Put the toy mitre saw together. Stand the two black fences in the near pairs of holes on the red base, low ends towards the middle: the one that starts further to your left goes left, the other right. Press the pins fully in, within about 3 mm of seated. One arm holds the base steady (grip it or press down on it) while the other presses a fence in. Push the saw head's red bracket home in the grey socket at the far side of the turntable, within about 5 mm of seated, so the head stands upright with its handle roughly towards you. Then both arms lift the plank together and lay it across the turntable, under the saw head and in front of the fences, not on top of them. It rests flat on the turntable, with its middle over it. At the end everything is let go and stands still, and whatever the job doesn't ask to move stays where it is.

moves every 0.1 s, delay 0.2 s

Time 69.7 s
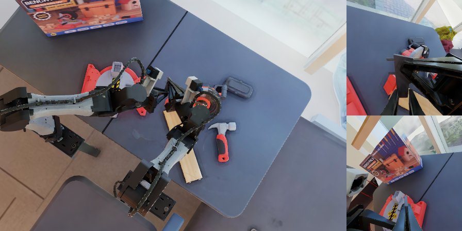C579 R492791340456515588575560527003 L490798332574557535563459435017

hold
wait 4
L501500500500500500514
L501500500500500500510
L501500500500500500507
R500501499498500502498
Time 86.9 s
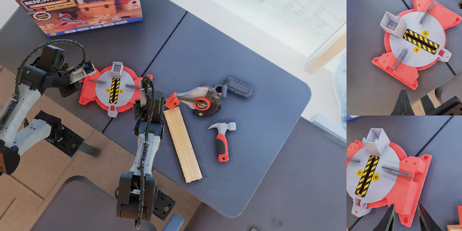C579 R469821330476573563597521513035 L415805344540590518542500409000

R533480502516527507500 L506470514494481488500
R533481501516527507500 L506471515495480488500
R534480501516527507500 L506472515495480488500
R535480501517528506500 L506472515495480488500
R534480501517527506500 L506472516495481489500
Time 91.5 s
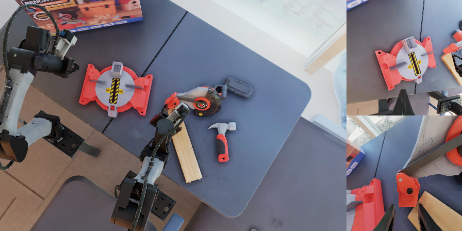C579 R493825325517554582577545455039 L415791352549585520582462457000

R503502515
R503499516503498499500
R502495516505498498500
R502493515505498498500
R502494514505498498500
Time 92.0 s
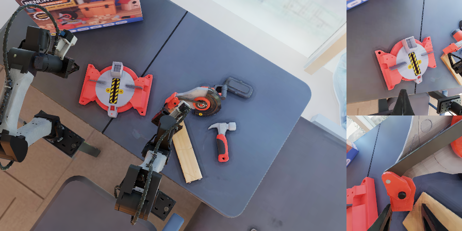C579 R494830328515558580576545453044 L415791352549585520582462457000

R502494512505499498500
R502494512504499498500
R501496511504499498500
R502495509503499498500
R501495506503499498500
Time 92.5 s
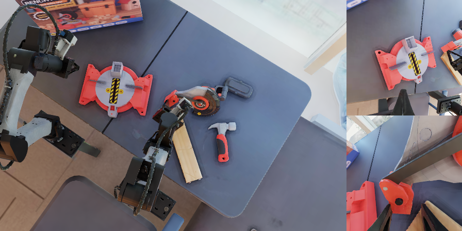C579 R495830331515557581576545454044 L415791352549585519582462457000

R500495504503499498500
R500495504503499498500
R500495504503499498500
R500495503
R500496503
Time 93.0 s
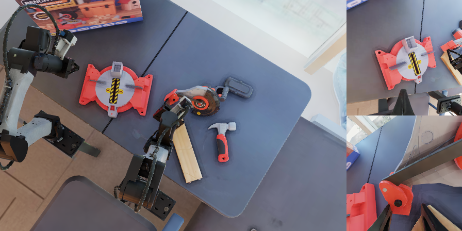C579 R495830332515556581576546454044 L415791352549585519582462457000

R499498502
hold
hold
hold
R499501499
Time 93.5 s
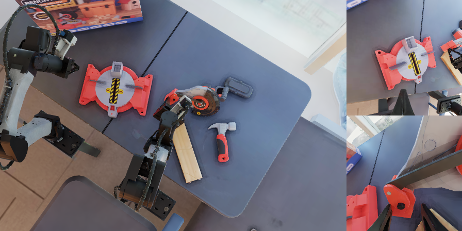C579 R495829333516554583577545456044 L415791352549585519582462457000

R499502499
R499502498
R499501499
R499501499
R499501499
R500501498
R500501498
R500501498
R500501498
R500501498
R500501498
R500501498
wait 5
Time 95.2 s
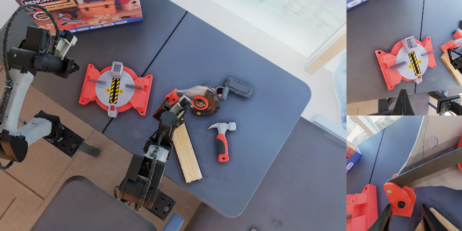C579 R495829332515555582578545456044 L415791352549585519582462457000

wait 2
R499499501500505500500
R497497502500509499500
R495496503501512498500
R497496502501515498500
R504499503501514499500
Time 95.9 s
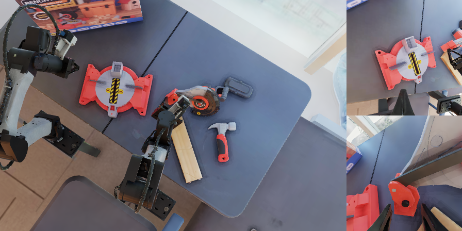C579 R492829333518554582577544454044 L415791352549585519582462457000

R508501504501511500500
R509502507501507500500
R507503510501505500500
R507500513502503500500
R507496516504503499500
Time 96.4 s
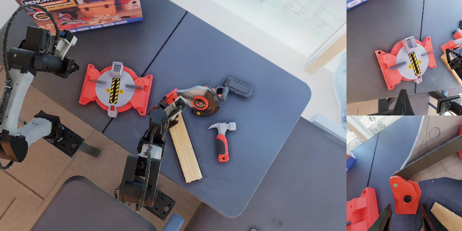C579 R493831333526556579573542446044 L415791352549585519582462457000

R506495514504503499500
R505495511504502499500
R505495509503502500500
R504495508503502500500
R504495508503502500500
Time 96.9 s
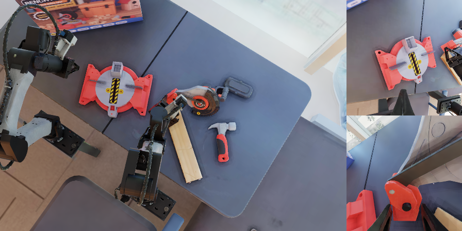C579 R493831335526556579573542446044 L415791352549585519582462457000

R503495509503502500500
R504495507503502500500
R503496505502502499500
R502497502
hold
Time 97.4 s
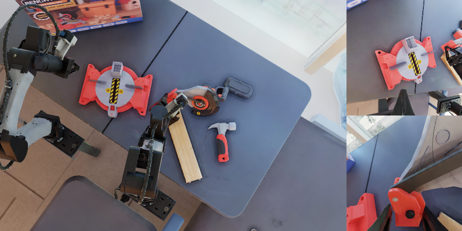C579 R494830337527554580572543446044 L415791352549585519582462457000

hold
hold
hold
hold
R499501500500499500460
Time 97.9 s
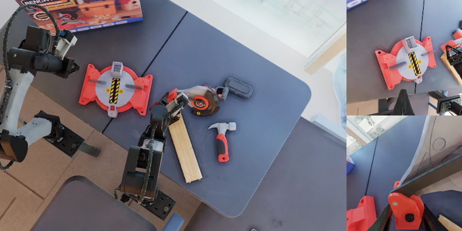C579 R495830337529553579572543445044 L415791352549585519582462457000

R499501500500499500460
R499501500500499501467
R499501500500499501467
R499501500500499501467
hold
R500499499
R500496499500499499490
R500491499500499497490
R499485499499498496490
R500479499499498492490
R500473500499497489490
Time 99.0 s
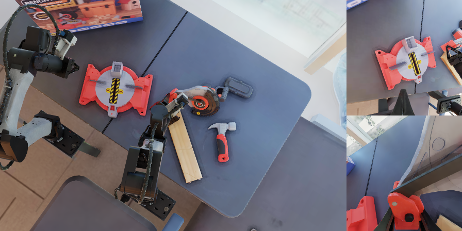C579 R494830336529554579572543445033 L415791352549585519582462457000

R502474503501497489490
R504474506503499490490
R507474509505500491490
R507474510507501492490
R507473511508501492490
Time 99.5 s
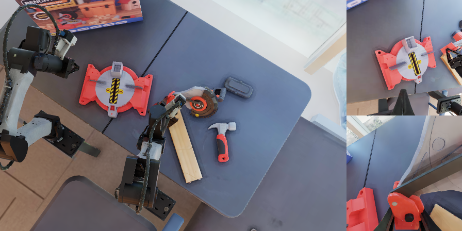C579 R493830334527559576575537445033 L415791352549585519582462457000

R507473510508501492490
R507474510508501493490
R506479509507501495490
R504487507505501497490
R502494504503500498490
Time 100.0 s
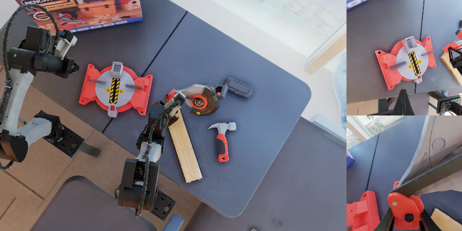C579 R494825335530554578576535446033 L415791352549585519582462457000

R500497502
hold
hold
hold
R499502499
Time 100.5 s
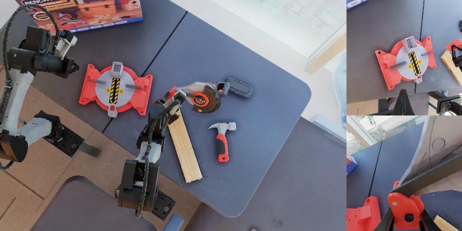C579 R495823336532551580577535447033 L415791352549585519582462457000

R499502499
R499503499
R499503499
R499503499
R499503499
R499503499
R499503499
R499503499
R499503499
R499503499
R499498499498499499490 L505500502494496499540
R499492500498499497490 L510500504488492498540
R498489502497498491490 L515499506482489497530
R497485504497496485490 L516499504480487497505
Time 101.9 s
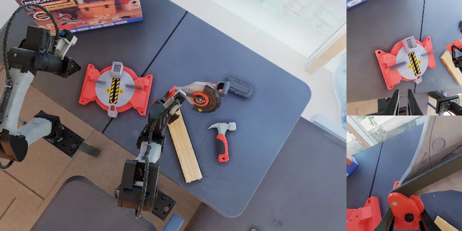C579 R495823336532551580577535447033 L416791353549586517583460461039

R499482507497496480490 L517498502478486497500
R502481507497497477490 L517497500477485497500
R504481507498498476490 L517497500477485496500
R505481507498498475490 L517498499476484496500
R506481508499498475490 L517498498476484496500
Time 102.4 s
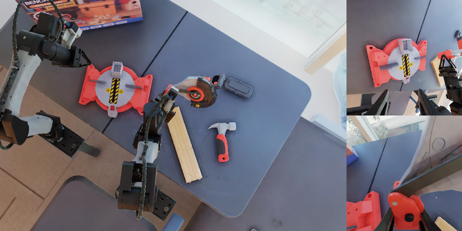C579 R491821338534550580587516453033 L422790357549587504586452486044

R506481510499498475490 L518498498475485497500
R505482510499498475490 L518498498475485497500
R504482510499498476490 L518498498475485497500
R503480511500497476490 L518497497475485497500
R503480511500498476490 L518497497474485497500
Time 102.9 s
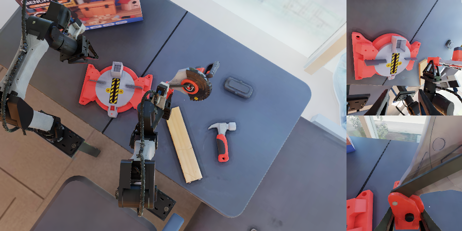C579 R491818339540543581591489460033 L429790360553585491585449515044

R503480511500498476490 L518496498474485496500
R502479511500498476490 L518497497474485496500
R503479511501497477490 L519497497474485497500
R502478511501497477490 L519496496473486497500
R501479511501497478490 L519496497473486497500
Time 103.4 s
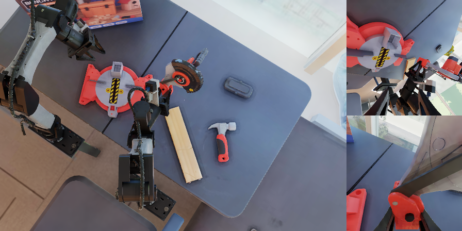C579 R490816342545535582587461469033 L435789362559578480577453543044

R500479511501497478490 L518496497472485497500
R499480511501497478490 L518495497472485497500
R499480512502497478490 L519494497472485497500
R499479512502496479490 L519495497472485497500
R498478512503496479490 L520495497472485497500
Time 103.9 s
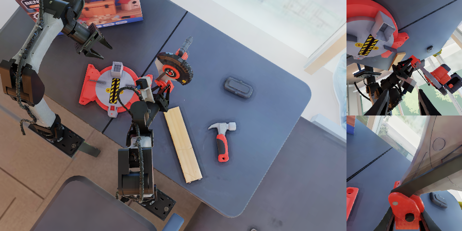C579 R490813344547526584574436478033 L442788365566569471566465566044

R498476511503496480490 L520495498472485497500
R497477511503495480490 L521495499472485496500
R497478511503495481490 L522496500473486496500
R496479511503495483490 L521497501475487496500
R496481510504496487490 L518498500479489497500
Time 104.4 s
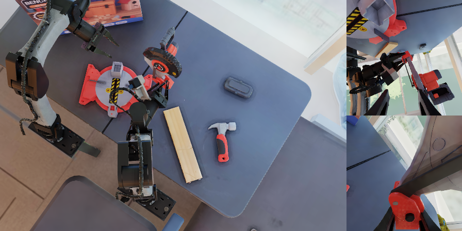C579 R489810346547517587554417487033 L448787366574558465552484584044

R496482510504496490490 L515500498483492498500
R495483510505496493490 L513502495487495499500
R495484509505496495490 L511505493489496499500
R495485509505496496490 L510507491489497499500
R495486509505496497490 L510507492490497499500
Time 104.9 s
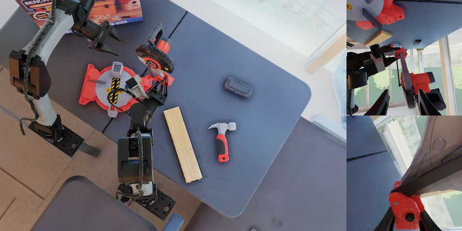C579 R489808348546511588539408492033 L454787367578551465544495590044

R495487508506496498490 L509504492492498499500
R496487508506497500490 L506502493493499499500
R497488507506497502490 L503501493494499499500
R497488506506498504490 L501500493495499499500
R497488506507498505490 L500500493495500499500
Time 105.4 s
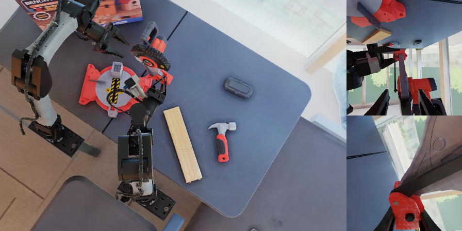C579 R489807349545509589531405494033 L457788367579550464542498591044

R498489506507498505490 L500500492495500499500
R498489505507498505490 L500500492495500499500
R499493503505499504490 L500500492495500500500
R500497501503500503490 L500499494496500500500
L500497496
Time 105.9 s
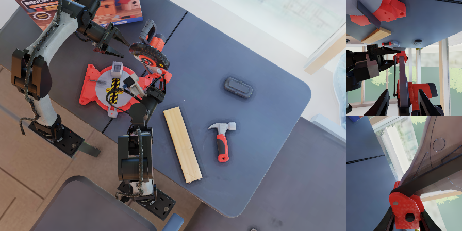C579 R488804350543505590534406490033 L457789366580548464541500591044

L499498497
R501502500 L499499498
R501502500
R501502500
hold
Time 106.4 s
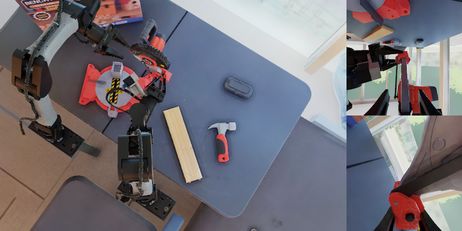C579 R487804350543505590536407488033 L457789365580547462542503591044

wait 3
L505500498
L509500496
L515501495500501500500
L518501496
L519501498
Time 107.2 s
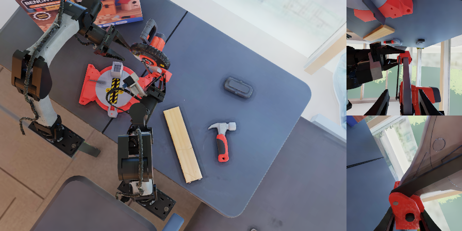C579 R487804350543505590536407488033 L459789363579547461542505590044

L517501499501500500500
L512500502
L511500503
L510500503
L509500503502499499500
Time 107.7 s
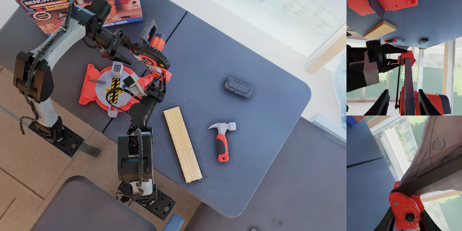C579 R487804350543505590535407488033 L464789361578547459543506590044

L509501502
L509501503
L509501502502500499500
L508500502
L507500503
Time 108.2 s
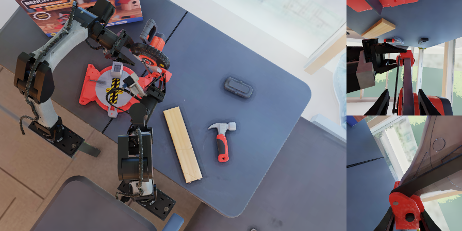C579 R487804350543505590535407488033 L467790360578547459543507590044

L505500504
L504500504
L503500505
L503500504
L503500504
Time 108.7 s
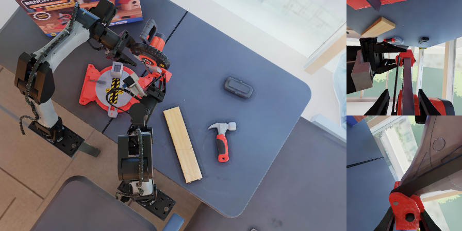C579 R487804350543505590535407488033 L468789359578547459543507590044

L503500504
L502500504
L501501503
L501501502
L500501502
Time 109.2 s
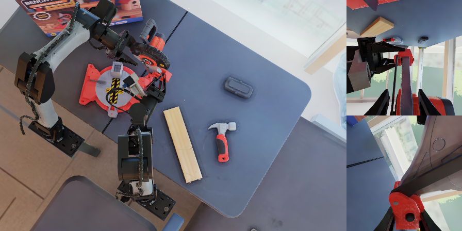C579 R487804350543505590535407489033 L469789360578547459543506590044

hold
hold
hold
L501501502500500501460
L502501503500500501460
L502501503500500501477
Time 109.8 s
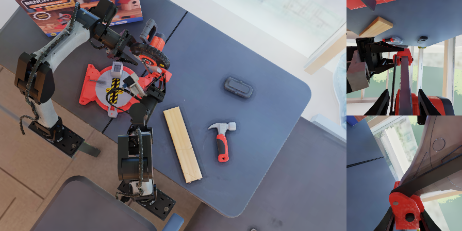C579 R487804350543505590535407489033 L469789360579547460543505590023

L502501502499500501485
L502501501499500501485
L502501501499500501485
L501501502
L501501501
L501502501
L501502501
L501502501
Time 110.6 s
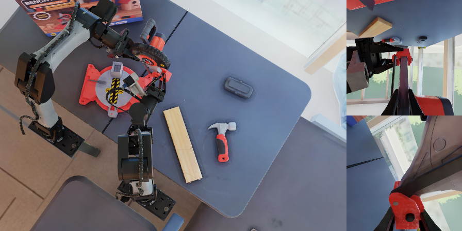C579 R488804350543505590536407488033 L469789360578547460543504590016

L500502501
L500502501
L499502501
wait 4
R499500499500500500519
R499500499500500500519
R499500499500500500518
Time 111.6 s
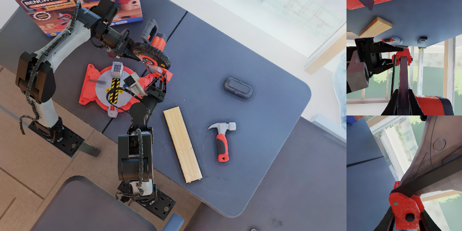C579 R488804350543505590536407488034 L470789361578547460544504590016

R499504499 L500497499
R499504499 L500496499
R499504499 L500496499
R498504498 L500497499
R497505495 L500497499
R494505488 L500497499
R492505482 L501496499
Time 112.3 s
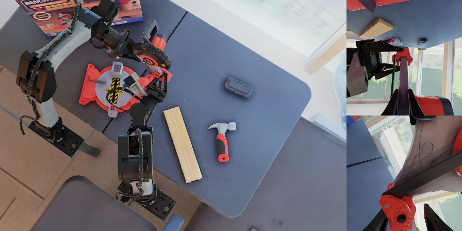C579 R488803350543504590535407487051 L470790361577548459543507590016

R492505475497500505500 L500496501505502499490
R493506472496501509500 L499495503508503500490
R496508476495501516500 L496495507514505502490
R499510481494502521500 L495495513521507504490
R502518485491501525500 L494494515525509505490
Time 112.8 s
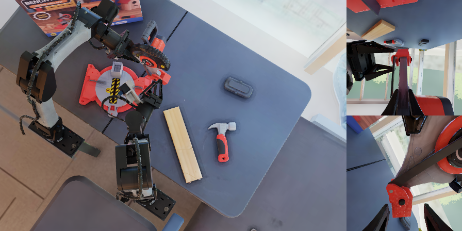C579 R483800343539504592542410486051 L468791360576551459545505589015

R501531486486500526500 L492496514525509507490
R501537487483499526500 L491500513524509508490
R501539488483498527500 L490501513524509509490
R502536489484498527500 L490500513524510509490
R501531490485498528500 L491497513525511509490
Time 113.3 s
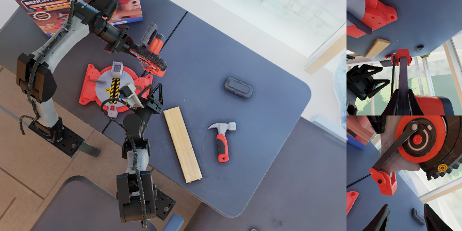C579 R482798338536514592567427485051 L465789365567568470554483582015

R499527491486498528500 L491496511525511508490
R497525491486497529500 L490495510525512508490
R495526490486497529500 L488493508524513509490
R494527490486498529500 L487488507525514508490
R491527490486498529500 L486483505525516508490
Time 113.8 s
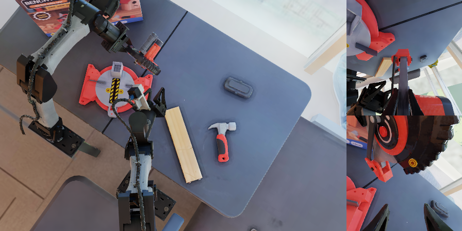C579 R482801336526529592587452491051 L461792368554581480568471567015

R490526491486499529500 L484482503524517508490
R488524491486499529500 L483480500523518508490
R487523491487500530500 L482479498522519508490
R485523492487500530500 L481479494521519509490
R483523492486501529500 L480479493520520510490
